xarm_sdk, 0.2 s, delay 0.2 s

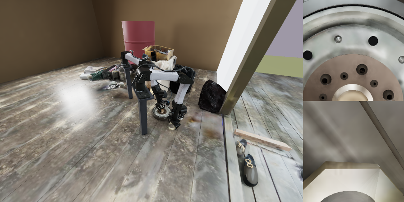R 288 -329 18, -1 0 -100, 14 -99 0, 91. L 269 -127 66, 19 -32 -93, -85 -53 1, 60. Camera -146 -899 789, 29 76 -58, 94 -35 0
right.set_servo_cartesian([288.2, -328.8, 17.8, 179.9, 0.5, 8.1])
right.set_gripper_position(839)
left.set_servo_cartesian([268.6, -126.8, 66.1, 179.5, -21.9, -57.5])
left.set_gripper_position(556)

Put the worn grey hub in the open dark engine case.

right.set_gripper_position(850)
left.set_servo_cartesian([269.1, -125.8, 66.0, 179.4, -21.9, -57.2])
left.set_gripper_position(158)
